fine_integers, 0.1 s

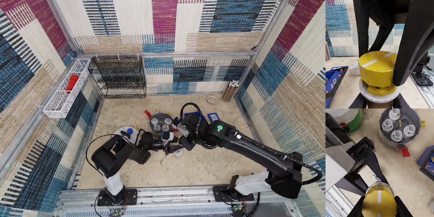R 212 -43 228, 36 35 -86, 73 -69 3, 42. L 215 -39 175, -2 -100 6, -100 2 -2, 36. Camera -113 60 882, 63 -1 -78, -3 -100 -1
21227,-4313,22762,-26309,-11450,-7253,4208,21509,-3947,17478,11445,-11858,12351,3570

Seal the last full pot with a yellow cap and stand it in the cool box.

21612,-4462,22589,-28525,-6682,-7638,2714,21778,-3960,17355,11653,-11727,12391,2163
